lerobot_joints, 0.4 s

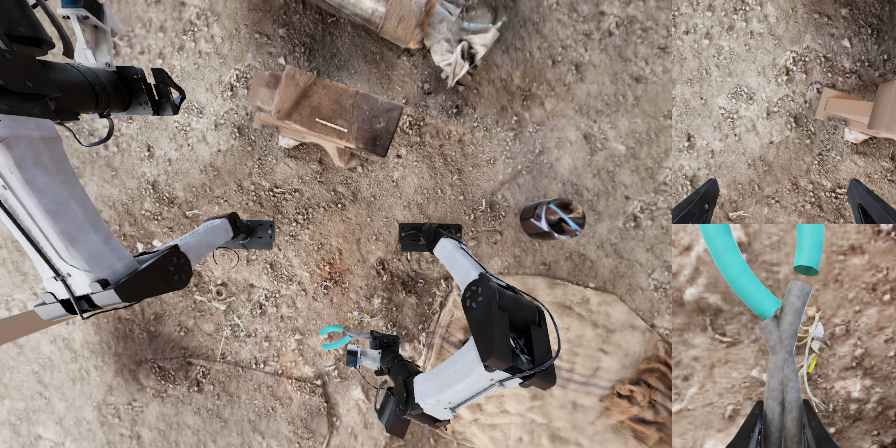R joints 156 108 78 -55 16 69, -316 -114 67, 2 28 -96, 100 -6 1, 28. L joints 14 75 93 -81 6 12, 272 350 304, 45 1 -89, 2 -100 0, 94. Camera 47 7 718, -3 0 -100, 2 -100 0
{"right_j1.pos": 156.5, "right_j2.pos": 107.9, "right_j3.pos": 77.6, "right_j4.pos": -54.7, "right_j5.pos": 15.5, "right_j6.pos": 68.9, "right_grip.pos": 30, "left_j1.pos": 14.1, "left_j2.pos": 74.9, "left_j3.pos": 92.9, "left_j4.pos": -81.4, "left_j5.pos": 6.2, "left_j6.pos": 11.6, "left_grip.pos": 100}

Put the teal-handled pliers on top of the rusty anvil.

{"right_j1.pos": 156.5, "right_j2.pos": 108.4, "right_j3.pos": 78.2, "right_j4.pos": -54.7, "right_j5.pos": 16.0, "right_j6.pos": 69.4, "right_grip.pos": 0, "left_j1.pos": 14.1, "left_j2.pos": 74.9, "left_j3.pos": 92.9, "left_j4.pos": -81.4, "left_j5.pos": 6.2, "left_j6.pos": 11.6, "left_grip.pos": 100}
